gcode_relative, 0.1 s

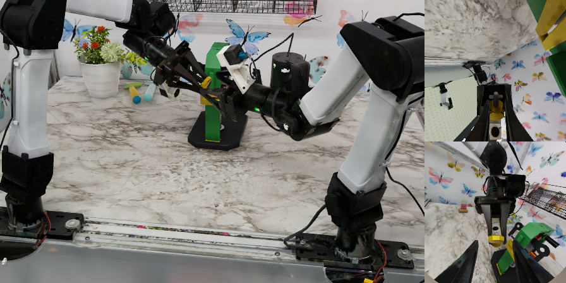R 253 -20 213, 48 87 1, 82 -46 33, 55. L 279 10 199, -25 -84 -48, 82 -45 36, 21. Camera -722 -154 617, 87 12 -48, 14 -99 0

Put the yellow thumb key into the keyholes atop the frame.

T1 G91 G1 X0.8 Y1.4 Z0.0 A-0.1 B0.1 C-0.1 S54.5
T2 G91 G1 X0.0 Y0.0 Z0.0 A0.0 B0.0 C0.0 S10.0
